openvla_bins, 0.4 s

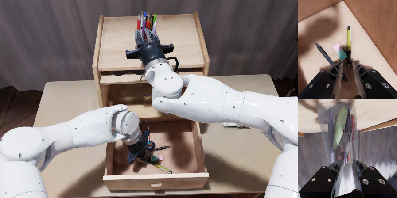R -20 -218 776, -24 -79 56, -97 17 -18, 19. L -12 242 987, 33 67 66, -46 73 -51, 21. Camera 983, -3 -58 -81

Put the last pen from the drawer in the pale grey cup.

128 128 128 128 128 128 55 128 130 131 128 129 129 0
